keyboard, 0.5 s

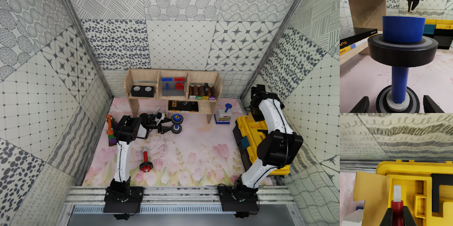R 540 652 490, 55 82 14, 6 13 -99, 14. L 14 797 534, 100 1 7, 7 -3 -100, 68. Camera 881, 1 78 62, 100 -1 0

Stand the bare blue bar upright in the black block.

R> x14 L> d1 s1
